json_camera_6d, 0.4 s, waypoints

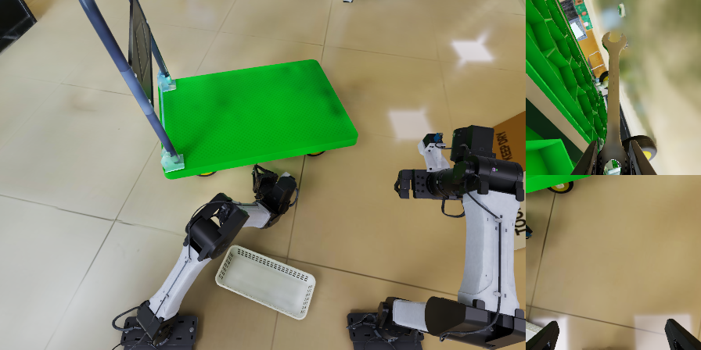R 385 30 735, -3 12 99, 100 3 2, 95. L -23 -14 1050, -42 -66 63, -23 75 63, 30. Camera 931, 1 -56 -83
{"right": {"position": [0.385, 0.030, 0.735], "rotation": [0.024, -0.993, 0.120, 0.999, 0.027, 0.023], "gripper": 0.095}, "left": {"position": [-0.023, -0.014, 1.050], "rotation": [0.879, -0.123, 0.461, -0.225, 0.745, 0.628], "gripper": 0.030}}

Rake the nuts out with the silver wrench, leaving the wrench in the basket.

{"right": {"position": [0.385, 0.030, 0.735], "rotation": [0.024, -0.993, 0.120, 0.999, 0.027, 0.023], "gripper": 0.095}, "left": {"position": [-0.016, -0.033, 1.078], "rotation": [0.885, -0.106, 0.453, -0.231, 0.746, 0.625], "gripper": 0.000}}
